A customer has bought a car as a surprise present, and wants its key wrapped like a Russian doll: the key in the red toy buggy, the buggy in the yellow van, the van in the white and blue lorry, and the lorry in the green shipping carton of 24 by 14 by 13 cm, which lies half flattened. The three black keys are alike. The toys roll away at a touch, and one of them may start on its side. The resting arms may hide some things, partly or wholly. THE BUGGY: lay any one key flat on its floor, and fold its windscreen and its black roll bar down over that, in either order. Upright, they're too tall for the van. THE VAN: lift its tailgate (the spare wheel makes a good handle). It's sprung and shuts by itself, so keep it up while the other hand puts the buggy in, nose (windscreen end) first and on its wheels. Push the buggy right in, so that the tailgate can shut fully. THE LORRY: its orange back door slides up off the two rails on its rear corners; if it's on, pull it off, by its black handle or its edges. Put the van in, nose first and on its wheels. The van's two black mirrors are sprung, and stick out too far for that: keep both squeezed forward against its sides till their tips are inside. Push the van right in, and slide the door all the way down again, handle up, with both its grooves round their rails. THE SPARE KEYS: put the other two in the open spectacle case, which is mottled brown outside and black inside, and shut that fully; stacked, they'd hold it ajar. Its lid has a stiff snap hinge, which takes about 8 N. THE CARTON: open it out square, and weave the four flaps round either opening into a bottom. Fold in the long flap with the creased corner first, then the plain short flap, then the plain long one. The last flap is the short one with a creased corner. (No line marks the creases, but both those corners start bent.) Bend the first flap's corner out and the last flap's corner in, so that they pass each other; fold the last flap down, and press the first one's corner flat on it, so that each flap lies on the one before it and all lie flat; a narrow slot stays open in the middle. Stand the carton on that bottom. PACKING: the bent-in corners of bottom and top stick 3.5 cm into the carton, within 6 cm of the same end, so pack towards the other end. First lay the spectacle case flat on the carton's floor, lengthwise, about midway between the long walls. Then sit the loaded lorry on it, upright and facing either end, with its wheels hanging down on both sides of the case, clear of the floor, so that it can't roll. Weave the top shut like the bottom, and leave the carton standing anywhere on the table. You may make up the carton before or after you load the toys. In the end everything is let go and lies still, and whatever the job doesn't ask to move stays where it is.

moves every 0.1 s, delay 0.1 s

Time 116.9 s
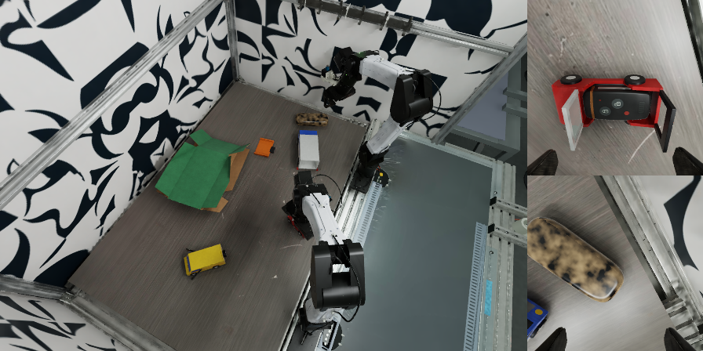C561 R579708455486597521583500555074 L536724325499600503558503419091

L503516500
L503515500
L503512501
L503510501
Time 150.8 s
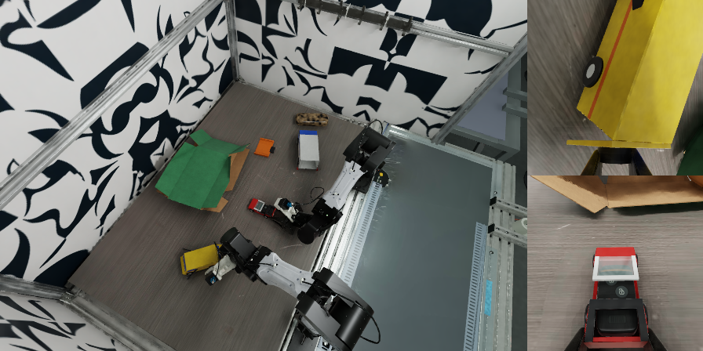C561 R513734341418540540544500590042 L472728303450581530442443558023

L518499503508500470490
L517499504508499469490
L516498505508498470490
L516496506509497470490
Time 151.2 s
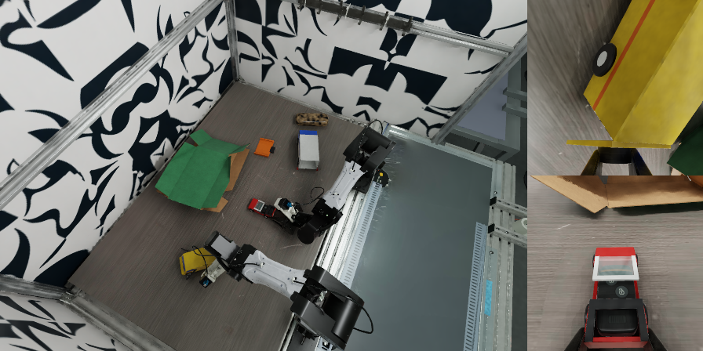C561 R513734341418540540544500590042 L472727303471588537429454554023

R500488500500499500490 L516495507510496470490
R499477499500498500490 L516494507510496470490
R495476495500491500490 L515492507511496470490
R491476490500484501490 L514490507511496470490
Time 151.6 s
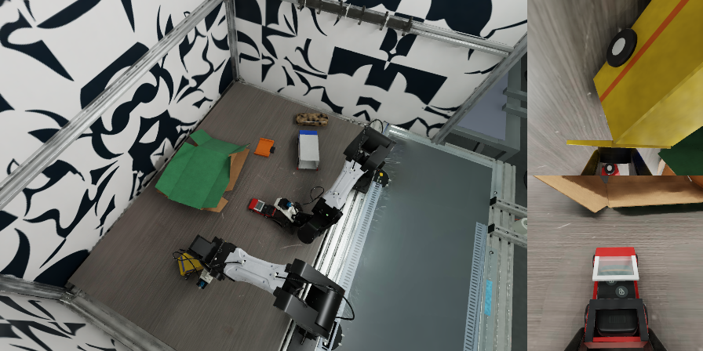C561 R514734341418541539543498590042 L472726305491589544417469547023

R486477485499479503490 L514489508512496470490
R480477478497475504490 L514488508512496470490
R478477472496472504490 L515487507513496470490
R478476468495470504490 L514487507513496469490
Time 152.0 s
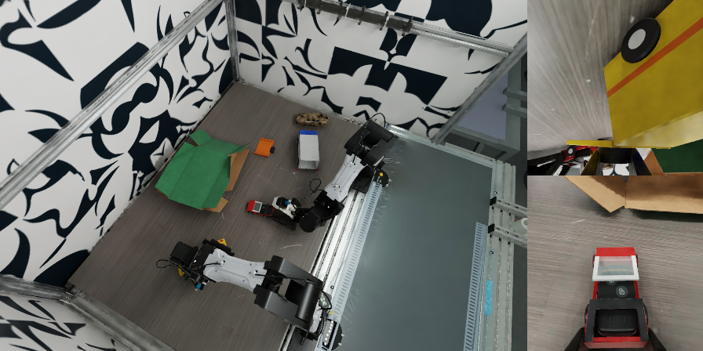C561 R512733341414543527527494596042 L470724306509584553410485540023

R480477467495468505490 L514486507513496469490
R481477466495468505490 L513486507514497469490
R483476466495467505490 L513486506514497470490
R483476465495467505490 L512485506515497470490
